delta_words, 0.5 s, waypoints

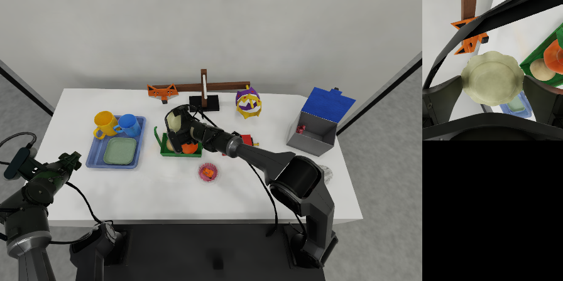R -104 651 411, -55 56 62, 30 82 -48, 91. L -411 576 210, -29 73 61, -68 29 -67, 50. Camera 859, 2 89 46, 100 -2 0

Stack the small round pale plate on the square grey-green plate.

R left 2 up 51 near 38 tipaway 34 ccw 32 tipright 7 close 3 L right 122 down 43 away 39 tipnear 10 cw 4 tipright 40 open 43
